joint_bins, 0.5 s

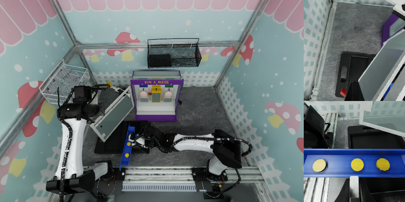R joints 68 95 55 6 -16 -9, 133 143 133, 4 84 -54, 100 -7 -3, 12. L joints 5 68 89 -75 -1 0, 270 334 304, 57 7 -82, 11 -99 -1, 0. Camera -126 37 881, 62 1 -78, 0 -100 -1

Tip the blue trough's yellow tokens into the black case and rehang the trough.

129 128 124 131 128 128 0 128 128 128 128 128 128 0
